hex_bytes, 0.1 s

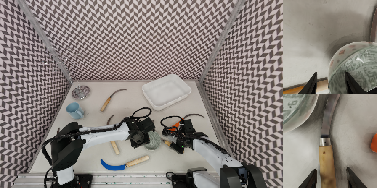R 183 777 233, -29 94 19, 52 -1 85, 46. L 2 746 234, 22 97 5, 94 -22 25, 47. Camera 798, -1 78 63, 100 1 0

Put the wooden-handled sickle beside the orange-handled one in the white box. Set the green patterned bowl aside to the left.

8008008008008008008498017FA7FD800800800844
